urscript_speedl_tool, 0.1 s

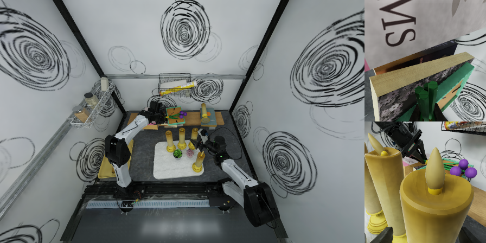R 85 658 407, -76 13 64, 64 -1 77, 74. L -146 677 592, 25 75 61, -12 -60 79, 12. Camera 885, 0 78 63, 100 0 0

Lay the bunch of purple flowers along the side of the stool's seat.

speedl(in_tool([-0.001, -0.039, -0.077, 0.18, 0.02, -0.06]), a=5) # right
rq_move(46) # right
speedl(in_tool([-0.002, 0.003, 0.001, 0.00, 0.00, 0.00]), a=5) # left
rq_move(255) # left
